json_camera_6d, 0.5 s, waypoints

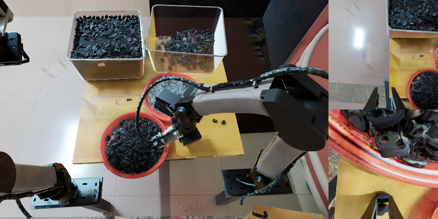R 69 101 745, 1 50 87, -40 -79 46, 18. L -364 -128 535, -2 3 100, 100 -8 2, 20. Camera 714, 0 -50 -87
{"right": {"position": [0.069, 0.101, 0.745], "rotation": [-0.915, 0.353, -0.198, -0.404, -0.790, 0.461], "gripper": 0.018}, "left": {"position": [-0.364, -0.128, 0.535], "rotation": [-0.078, -0.997, 0.025, 0.997, -0.077, 0.024], "gripper": 0.020}}

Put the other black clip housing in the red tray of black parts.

{"right": {"position": [0.069, 0.075, 0.700], "rotation": [-0.915, 0.350, -0.202, -0.404, -0.797, 0.449], "gripper": 0.015}, "left": {"position": [-0.364, -0.129, 0.535], "rotation": [-0.076, -0.997, 0.023, 0.997, -0.076, 0.023], "gripper": 0.020}}
